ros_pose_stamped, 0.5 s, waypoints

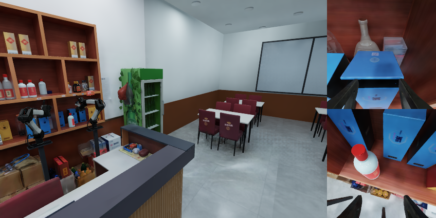R 278 -233 228, 71 22 -67, 27 -96 -3, 62. L 307 162 257, 96 -3 -28, -3 -100 4, 62. Camera -2008 660 786, 61 -76 -24, -78 -62 0
right_pose: {position: {x: 0.2776, y: -0.2328, z: 0.2280}, orientation: {x: -0.905, y: -0.121, z: -0.401, w: 0.068}}
right_gripper: {position: 0.0620}
left_pose: {position: {x: 0.3072, y: 0.1616, z: 0.2573}, orientation: {x: 0.800, y: 0.001, z: 0.600, w: 0.023}}
left_gripper: {position: 0.0620}

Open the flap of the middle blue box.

right_pose: {position: {x: 0.2516, y: -0.3031, z: 0.2683}, orientation: {x: -0.894, y: -0.026, z: -0.447, w: 0.010}}
right_gripper: {position: 0.0623}
left_pose: {position: {x: 0.2930, y: 0.1687, z: 0.2547}, orientation: {x: 0.797, y: 0.000, z: 0.604, w: 0.004}}
left_gripper: {position: 0.0625}
